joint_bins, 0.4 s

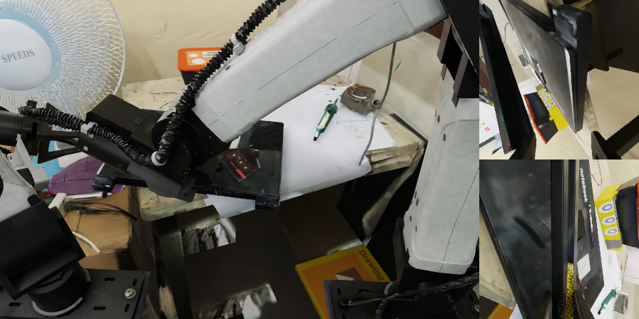R joints 77 100 57 -24 49 -10, 202 93 83, 80 9 -60, 60 -27 76, 19. L joints 46 121 68 -80 55 -113, 264 302 58, 31 -85 -42, 17 48 -86, 47. Camera -196 0 439, 74 1 -67, 3 -100 3

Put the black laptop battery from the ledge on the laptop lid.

128 134 124 136 129 128 17 128 128 128 128 128 128 128
